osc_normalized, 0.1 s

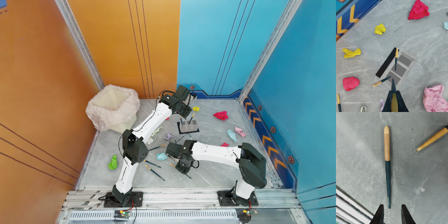R 139 -26 56, -1 -1 -100, 81 -59 0, 24. L 425 -49 230, 46 -42 -79, -74 -67 -7, 6. Camera -121 64 867, 65 0 -76, -1 -100 -1

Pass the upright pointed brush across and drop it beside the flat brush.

[-0.008, -0.004, -0.050, 0.000, 0.000, 0.000, 0.47, -0.009, 0.018, -0.022, 0.000, 0.000, 0.000, 1.00]
